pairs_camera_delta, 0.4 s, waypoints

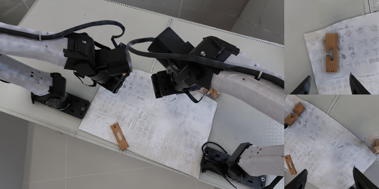R 82 -24 615, -10 13 99, 97 -21 13, 76. L -104 -50 725, 15 12 98, 84 52 -19, 63. Camera 715, 0 -38 -93

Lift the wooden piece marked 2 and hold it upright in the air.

R: position x=-76 y=+69 z=+22 rotation rx=+1.7 ry=-0.2 rz=-5.3 grip=-5 | L: position x=-5 y=+12 z=+7 rotation rx=+1.7 ry=+1.0 rz=-1.0 grip=-3
